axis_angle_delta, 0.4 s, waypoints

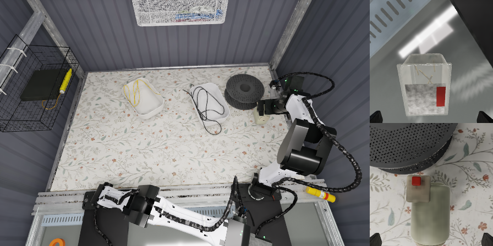R 345 -414 114, 46 1 -89, 2 -100 0, 93. L -164 -134 81, -1 -2 -100, -64 -77 2, 89. Camera -158 -11 871, 51 -1 -86, -5 -100 -1

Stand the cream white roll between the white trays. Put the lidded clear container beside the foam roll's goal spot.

right position: 0.0 0.0 0.0; rotation: -0.98 -0.21 0.01 0.1
left position: 0.2 0.6 0.0; rotation: 0.89 -0.45 0.00 1.4; gripper: 8.8
